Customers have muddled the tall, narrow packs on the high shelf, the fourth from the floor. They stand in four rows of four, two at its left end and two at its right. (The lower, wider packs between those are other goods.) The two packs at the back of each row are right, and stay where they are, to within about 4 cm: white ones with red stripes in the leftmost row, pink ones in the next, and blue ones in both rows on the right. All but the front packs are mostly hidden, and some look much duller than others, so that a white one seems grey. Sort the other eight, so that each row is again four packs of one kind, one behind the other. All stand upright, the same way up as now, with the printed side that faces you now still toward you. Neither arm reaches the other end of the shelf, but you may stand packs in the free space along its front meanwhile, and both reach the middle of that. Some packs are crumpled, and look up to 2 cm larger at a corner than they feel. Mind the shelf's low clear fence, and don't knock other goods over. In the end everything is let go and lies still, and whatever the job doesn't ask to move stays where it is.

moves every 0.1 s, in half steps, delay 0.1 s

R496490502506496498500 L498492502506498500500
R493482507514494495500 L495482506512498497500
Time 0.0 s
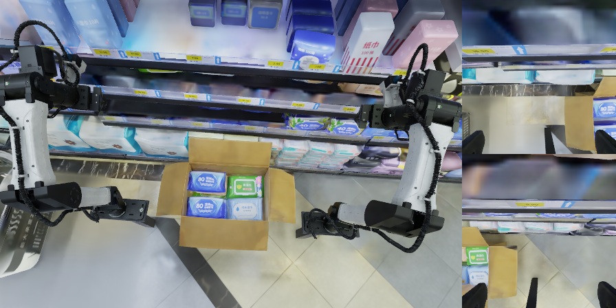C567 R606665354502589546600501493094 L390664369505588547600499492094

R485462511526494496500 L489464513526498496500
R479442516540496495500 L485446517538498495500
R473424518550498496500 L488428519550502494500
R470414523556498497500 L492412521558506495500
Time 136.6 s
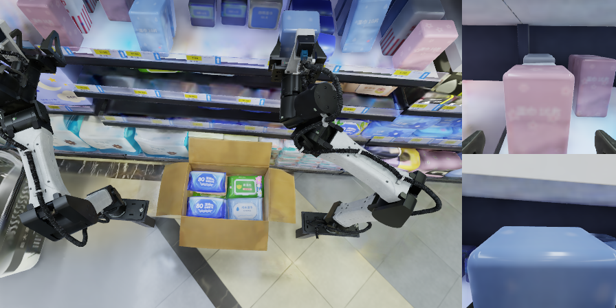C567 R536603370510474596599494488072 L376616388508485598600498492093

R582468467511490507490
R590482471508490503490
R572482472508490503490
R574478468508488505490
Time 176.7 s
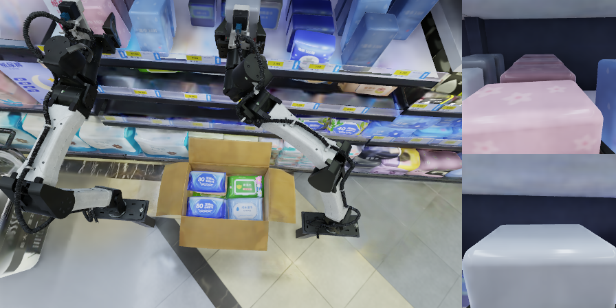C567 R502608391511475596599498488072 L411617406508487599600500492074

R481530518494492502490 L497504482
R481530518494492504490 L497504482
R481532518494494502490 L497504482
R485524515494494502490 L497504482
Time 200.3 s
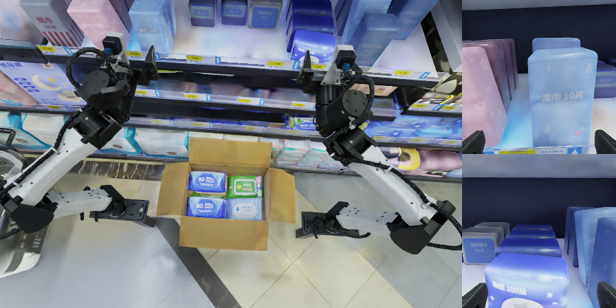C567 R556617372508482598600500492093 L437623384511492599599503490093

L520450500516496495500
L516452501514496495500
L516452501514498495500
L518452501513498493500
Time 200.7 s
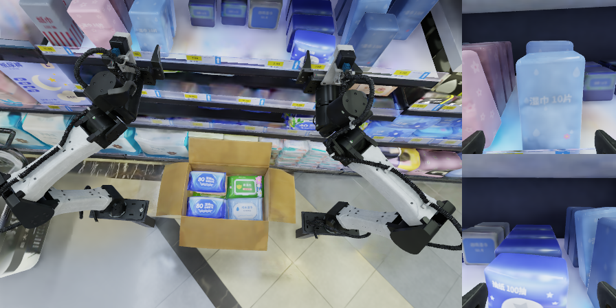C567 R556617372508482598600500492093 L440623384509491599600503491093

L520454502513498493500
L518456503514498495500
L512456501514498495500
L504456502514500495500
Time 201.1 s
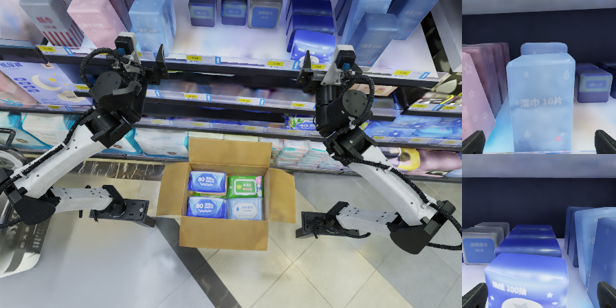C567 R556617372508482598600500492093 L443622384509491599600503492093

L502456502514500495500
L504458502512500495500
L502458502512500495500
L502464502510500495500
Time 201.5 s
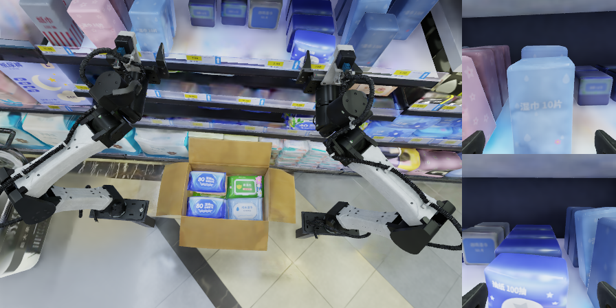C567 R556617372508482598600500492093 L443620384508489599600503493093

L502476500508500495500
L502490502
hold
hold
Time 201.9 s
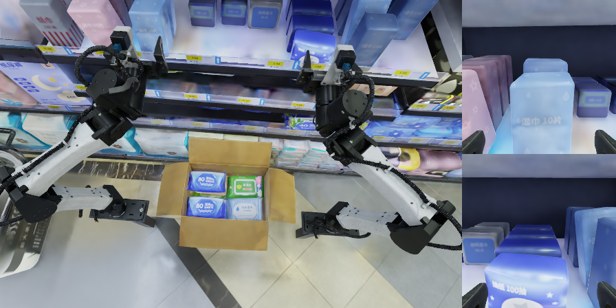C567 R556617372508482598600500492093 L443616384507484599600500493093

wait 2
L505504512
L508508521
L511506537
L508504548
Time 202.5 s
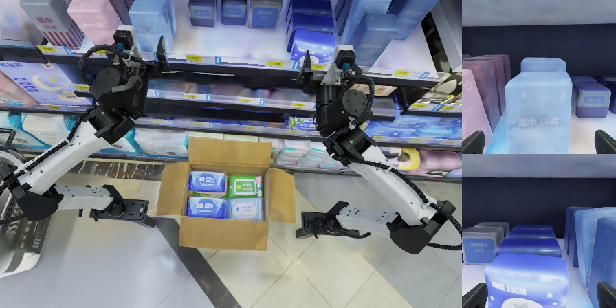C567 R556617372508482598600500492093 L445617386507485599600501493093

L503496536
L503494518502506498500
L504492502502508496500
L504492500502506496500
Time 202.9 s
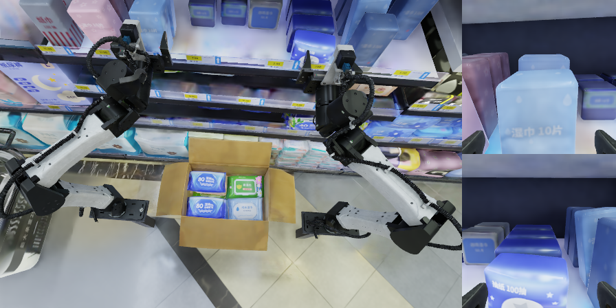C567 R556617372508482598600500492093 L445618391506486599600503495093

L502492500502506496500
L500494500502504496500
L501496512
L500496522
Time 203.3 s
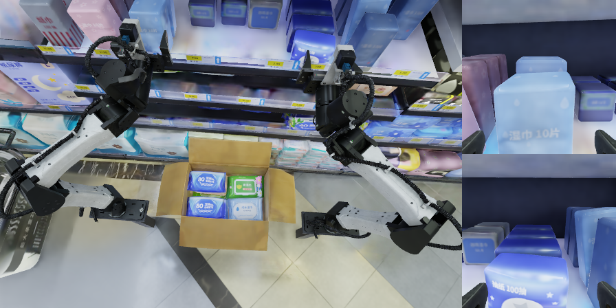C567 R556617372508482598600500492093 L445618391507485599600502493093

L503498534
L507504538
L509508535
L508506521
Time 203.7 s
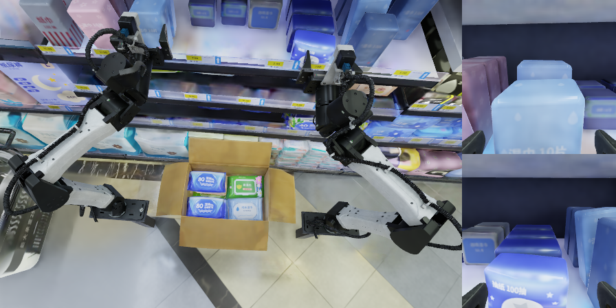C567 R556617372508482598600500492093 L445617396507485599600501493093

L505502518
L503500516
L504500520
L504504522
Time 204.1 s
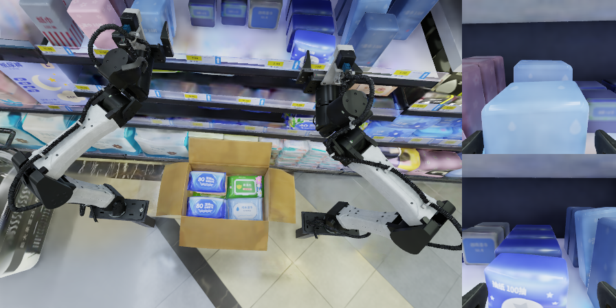C567 R556617372508482598600500492093 L445617399507485599600501493093

L504504522
L503504518
L503504512
L504504506
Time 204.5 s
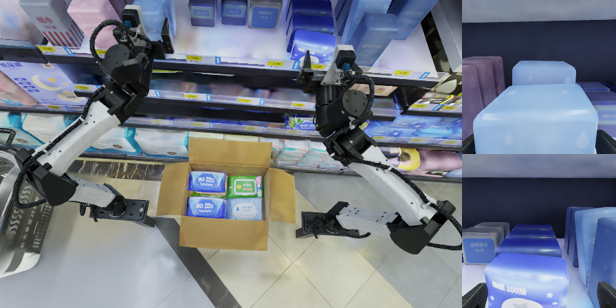C567 R556617372508482598600500492093 L445617402508485599600501493093

L502502504
L502502504
L502504504
L500502504
hold
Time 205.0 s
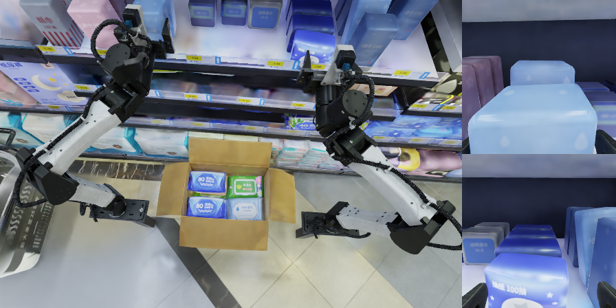C567 R556617372508482598600500492093 L446617402508485599600501492093

hold
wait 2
L500498498500500500493
L500498498500500500493
L500496496500500500486
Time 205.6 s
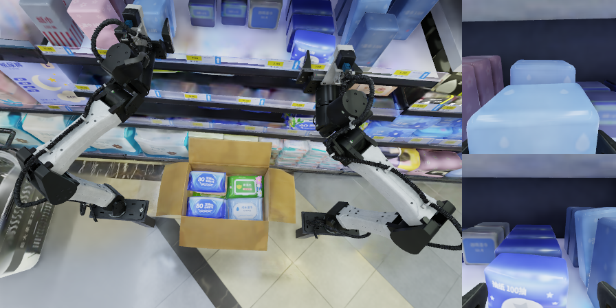C567 R556617372508482598600500492093 L446617402508485599600501492091

L500496496500500500486
L501480492502500500486
L503462488506500500486
L520442480512500499486
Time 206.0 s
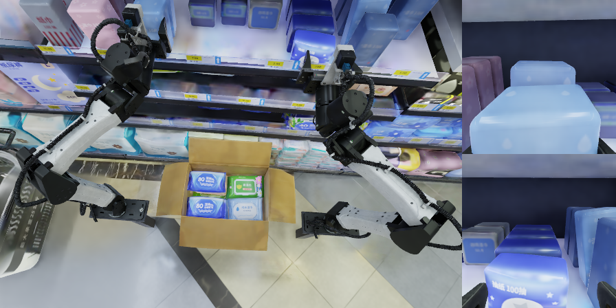C567 R556617372508482598600500492093 L446617403508485599600501492075

L534424473520500498486
L556428471520498496486
L572438472518498497486
L562448477516494495493
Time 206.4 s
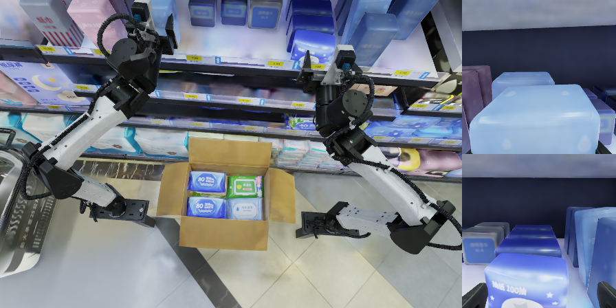C567 R556617372508482598600500492093 L452613402510483598599503490070

L558456477513492493493
L554456476511490491493
L560452473513492489490
L540452473513492489490
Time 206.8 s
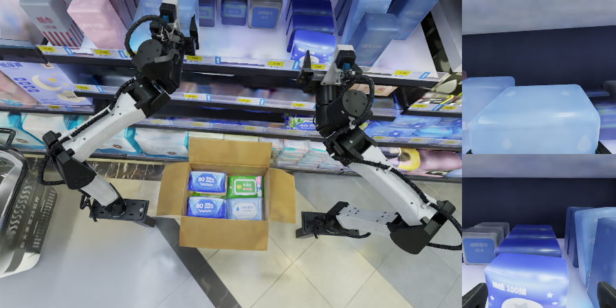C567 R556617372508482598600500492093 L469612402512482598599505489070

L540458475511492491490
L544460474509490491490
L560460473509492489490
L544466472507494491490
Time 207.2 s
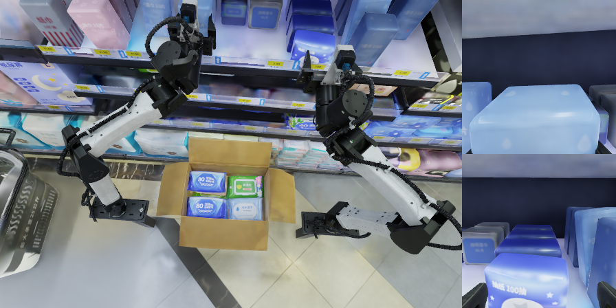C567 R556617372508482598600500492093 L480611400510480597599505490070

L544484478502496494490
L543494484498494494490
L549498488496494494490
L539504485496496498490
